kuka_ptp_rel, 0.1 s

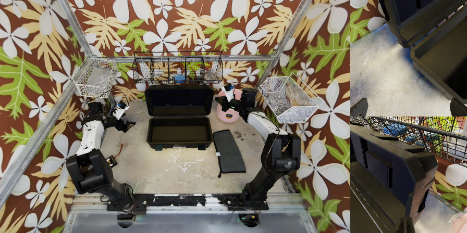R joints -2 102 78 0 -43 -17, 507 -198 260, 68 66 -32, 69 -72 -1, 0. L joints 20 91 75 -41 45 49, 393 325 222, 59 -53 -60, -69 -73 -3, 92. Camera -110 45 874, 62 1 -78, 0 -100 -2

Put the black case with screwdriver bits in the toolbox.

L: PTP_REL {A1 1.44, A2 -0.17, A3 -0.59, A4 -2.39, A5 -1.17, A6 3.15}
L: GRIP(92.4)
